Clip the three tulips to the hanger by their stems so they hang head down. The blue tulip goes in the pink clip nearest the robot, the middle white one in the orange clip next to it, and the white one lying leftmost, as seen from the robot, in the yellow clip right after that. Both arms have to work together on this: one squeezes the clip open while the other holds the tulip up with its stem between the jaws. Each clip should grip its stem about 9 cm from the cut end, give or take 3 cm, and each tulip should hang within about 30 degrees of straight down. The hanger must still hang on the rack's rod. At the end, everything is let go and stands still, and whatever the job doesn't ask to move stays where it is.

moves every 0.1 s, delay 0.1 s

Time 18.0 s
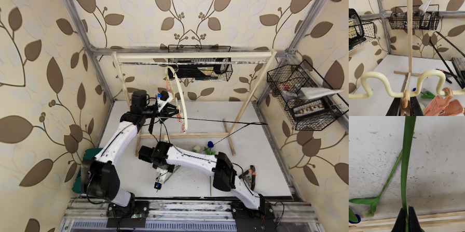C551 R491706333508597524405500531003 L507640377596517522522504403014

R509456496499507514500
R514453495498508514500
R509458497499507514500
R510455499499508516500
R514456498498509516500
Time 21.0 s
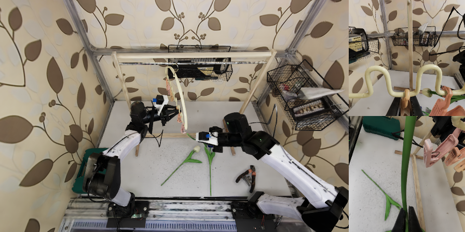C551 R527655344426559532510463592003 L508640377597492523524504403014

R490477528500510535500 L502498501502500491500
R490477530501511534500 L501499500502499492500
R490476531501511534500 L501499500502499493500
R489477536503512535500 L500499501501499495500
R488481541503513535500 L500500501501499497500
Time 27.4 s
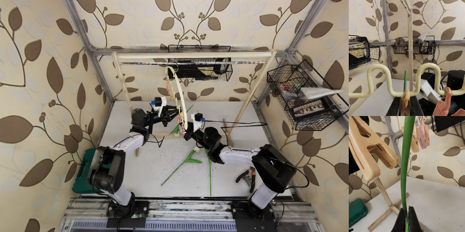C551 R509667380429498570567530568004 L508639377595480523524504403014

R500486500503500503500
R500486500504500503500
R500485500504500503500
R500485500504500503500
R500485500504500503500
R500485500504500503500
R500485500504500503500
R500485500504500503500
R500486500503500503500
R500489499503500502500
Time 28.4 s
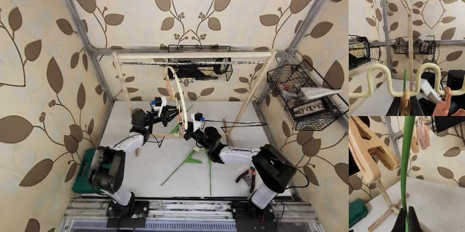C551 R509666380429497570567530568004 L508639377595480523524504403014

R501492499
R501495499
R501496499
R500496500
R500496499
R500497500
R500497500
R500497500
R500497500
R500497500
R500497500
R501498499
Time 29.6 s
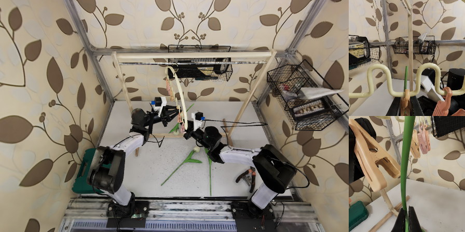C551 R509664380429495570566530569004 L508639377595480523524504403014

hold
hold
hold
R500502500
R500502500
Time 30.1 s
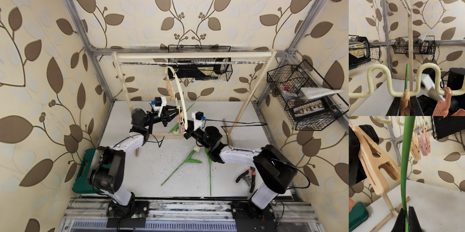C551 R509663380429494570566529569004 L508639377595480523524504403014

R498503499
R495504498498500498500
R493507499498500498500
R491509499497500497500
R493510501497501496500
R494512502496501496500
R496508503498501498500
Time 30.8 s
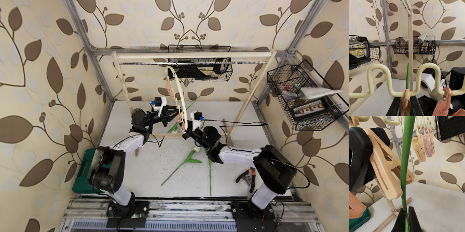C551 R507662379428494570565529570004 L508639377595480523524504403014

R498502503499501500500
R499503503
R499504502
R499506502
R499506502
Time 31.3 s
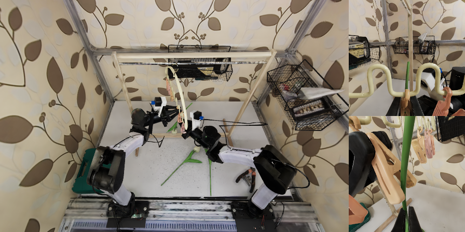C551 R507661379429493570566529570004 L508639377595480523524504403014

R499506502
R499506502
R499506502
R499506502
R499505501
R498505501
R498505501
R498505501
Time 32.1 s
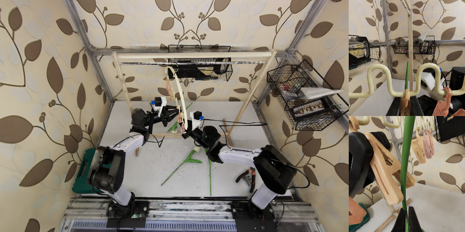C551 R507661379429493570566529569004 L508639377595480523524504403014

R498505501
R498506501
R499506501
R499505501
R500503500
R500503500
R500503500
R500503500
R500503500
R500503500
R500503500
R500503500
R500503500
R500501500 L501500498501501500514
R500499500500500500500 L501500497
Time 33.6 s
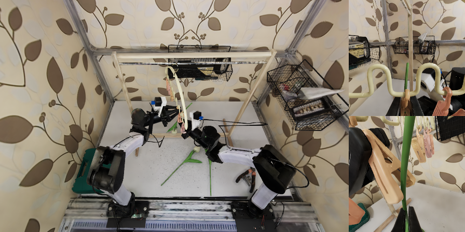C551 R507662379429494570566529569004 L508640377595480523524504403016

L501500496502502501505
L501500497502502500500
L500499497502501500504
L501499496502502500505
L500500496502502500510
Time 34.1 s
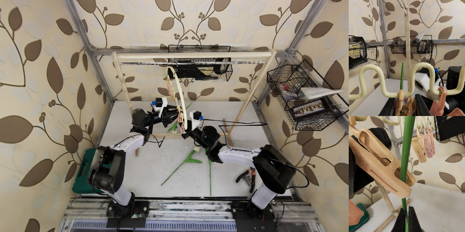C551 R507662380430494571566529569004 L509640376596481520521505402028

L499499497502501500507
L499499498
L500499498
L500499497
L500499497
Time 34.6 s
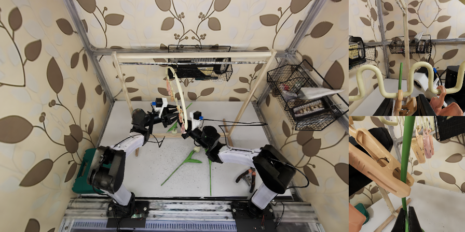C551 R507662380429494571566529569004 L509640375596481519520506402036

L500499498
L500499498
L500499498
L499499498
L499499498
L500499498
L500499498
L500499498
L500499498
L500499498
L500499498
L500499498
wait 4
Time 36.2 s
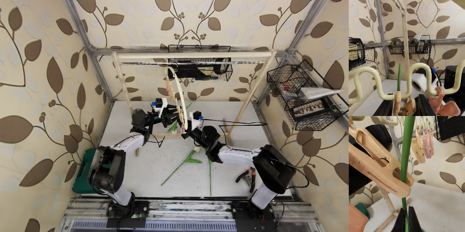C551 R507662380429494570566529569004 L509639375596481518520507402036

hold
R500499500500500500514 L498501500
R500499500500500500508 L497501499
R500499500500500500518 L493502499
R501499500500500500512 L489503499
R505501495501500500510 L484505499
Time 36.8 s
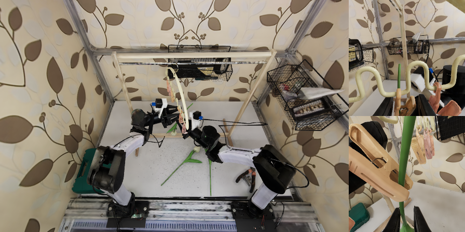C551 R506662380429494570566529569021 L509639374597481516518508402036

R509502491501499499500 L481507498
R513508483502497495500 L477506496497498506500
R517513477502495491500 L473503495497498512500
R518520473504493486500 L472500491498498517500
R516527471505491481500 L473498488500498520500
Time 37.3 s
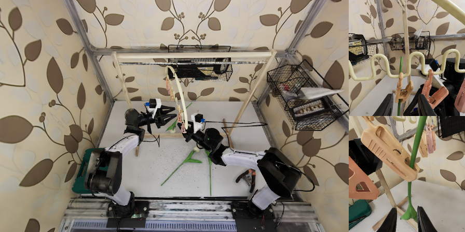C551 R509663375427497568565526571027 L501640374597487519520508402036

R514535471505490477512 L476500484500499521509
R512540471505489474512 L478508480499499521509
R509542470505488472507 L483515473498500518505
R508543470505487471500 L488516466499500516500
R507544470505487471500 L500514464500501513500
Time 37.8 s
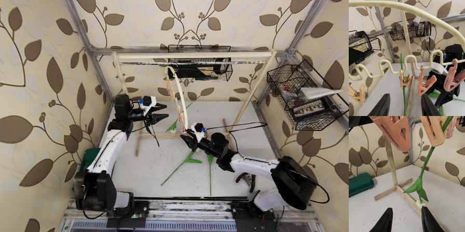C551 R512672364420512558559506580039 L492635370597507522520520404044

R506546469504487470500 L510511468502501511500
R506547469504487470500 L516510481502500508500
R504547467504486470500 L520509492501499506500
R503545468504486470500 L516507499501498504500
R503543469504486470500 L513506502500497502500
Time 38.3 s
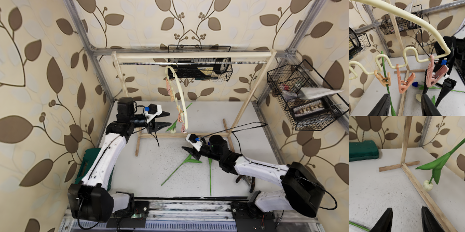C551 R513683354420536548545483588039 L497638361597516519515524404044

R502538472504487470500 L506505503500497501500
R502531476505487471500 L503505503499497501500
R502528480506488472500 L500506502498498501500
R503531482505488471500 L500506501
R504535483504488470500 L500506501
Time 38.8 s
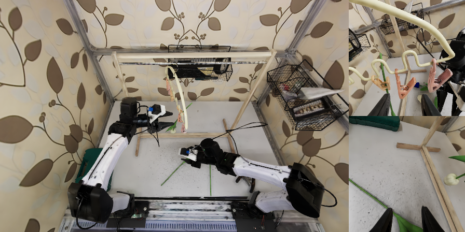C551 R511693343427558536520468593039 L499638362597516520515526405044

R505537484503488469500 L500506500
R506535485503488469500 L500506500
R506532486503488469500 L500506500
R506530488503488469500 L500506500
R508530490503488468500 L500506500
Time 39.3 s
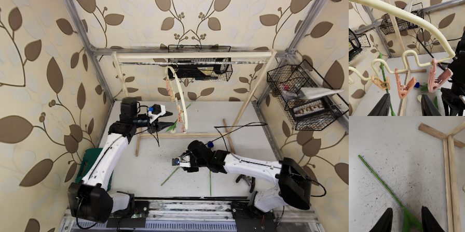C551 R508700337443577528493462592039 L499638362597516520515526405044

R509529492502487468500 L500506500
R511528493501487468500 L500506500
R512526495501487468500 L500506500
R513525495501486467500 L500505500
R513523497500486467500 L501503499
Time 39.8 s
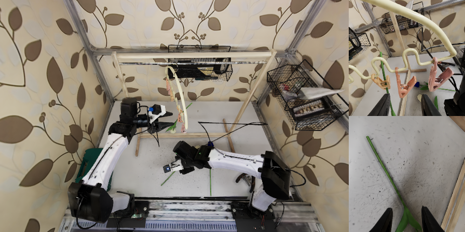C551 R504705336466591524467465588039 L499639362596517521516525405044

R515523498499485467500 L501502499
R518522501499485466500
R520521502499485466500
R521518500498489472500
R522517499498490475500
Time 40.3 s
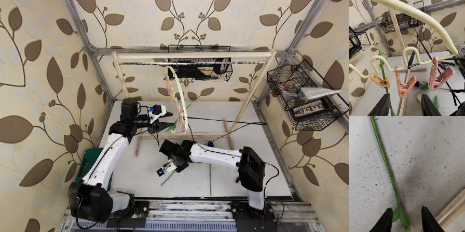C551 R501709338490597522445476580039 L499639362596517521516525404044

R523516499497491477500
R519515500497492478500
R518518500497492480500
R519519499498493481500
R520518497498494483500
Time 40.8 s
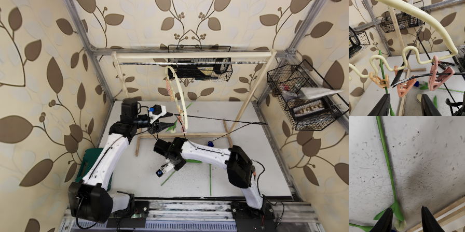C551 R502711341504598522435486575039 L499639362596518521516524404044

R517515497498495486500
R515512496498497488500
R514511496498497490500
R514511496497498491500
R514512495497498491500
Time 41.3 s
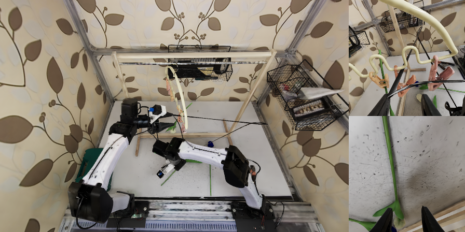C551 R503712341509597522432490573039 L499640362596518521516524404044

R514512495497498491500
R514512495497498491500
R514512495497498491500
R515512495497499490500 L503498502
R516513495497499490500 L506497504
R516514495497500490500 L508497505
R516513495497501491500 L508497506
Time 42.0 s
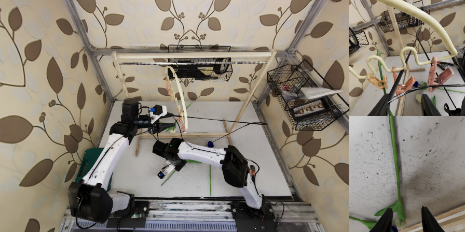C551 R505714340512597521431493572039 L500640362596518520516523404044

R519516493497501489500 L510498508
R521519492497501488500 L512498509
R520522493497501489500 L514499510503499500500
R519523493497501490500 L513500511
R516524494498501491500 L512499511
